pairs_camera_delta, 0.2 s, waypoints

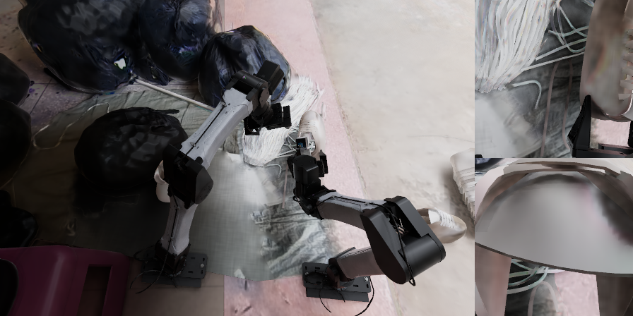R 249 -13 856, 30 -59 75, 91 -6 -42, 77. L 110 -92 779, 39 31 87, 92 -16 -36, 94. Camera 844, 1 -53 -85

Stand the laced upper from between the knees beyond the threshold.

R: position x=+43 y=-5 z=+4 rotation rx=-2.5 ry=+3.7 rz=+11.1 grip=-27 | L: position x=-45 y=+15 z=-2 rotation rx=+0.4 ry=-0.4 rz=+7.4 grip=+1
